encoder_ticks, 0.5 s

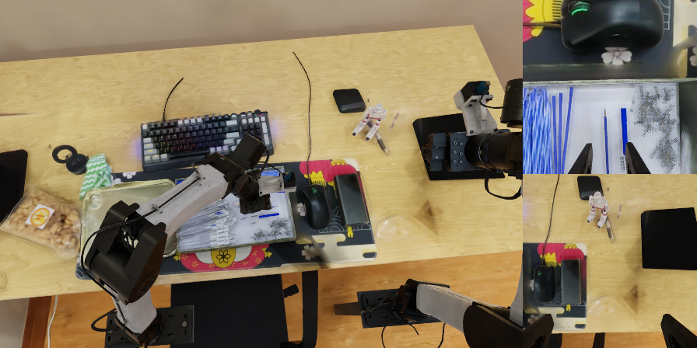R joints -12 76 97 -83 -5 -11, 276 -355 637, 47 -1 -88, 0 -100 1, 95. L joints -39 111 77 -41 23 45, 279 3 389, -6 -45 -89, -100 -3 8, 30. Camera 9 28 1214, 39 -2 -92, -7 -100 -1
1914,2917,3150,1104,1994,1926,95,1608,3307,2921,1583,2306,2560,30

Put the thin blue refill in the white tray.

1914,2917,3150,1104,1994,1926,95,1620,3189,2967,1413,2300,2572,30
